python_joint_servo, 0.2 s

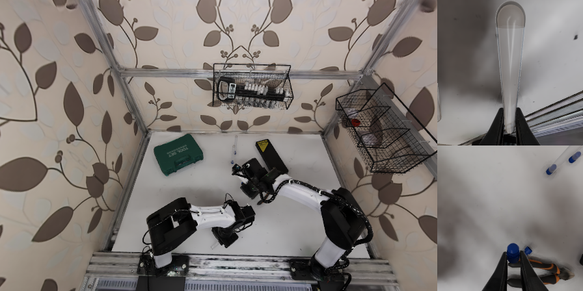R joints 39 102 68 -29 2 -11, 325 -39 86, 37 27 -89, 75 -66 11, 14. L joints -65 104 60 -59 4 -14, 100 74 26, -14 17 -98, -78 -63 0, 14. Camera -98 69 918, 63 3 -78, 2 -100 -1
right.servo_j([0.689, 1.788, 1.187, -0.510, 0.034, -0.190])
right.gripper.move(0.014)
left.servo_j([-1.140, 1.810, 1.043, -1.029, 0.065, -0.240])
left.gripper.move(0.014)

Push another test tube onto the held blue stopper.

right.servo_j([0.673, 1.771, 1.166, -0.369, -0.013, -0.178])
right.gripper.move(0.000)
left.servo_j([-1.065, 1.616, 0.987, -0.987, 0.117, -0.253])
left.gripper.move(0.000)
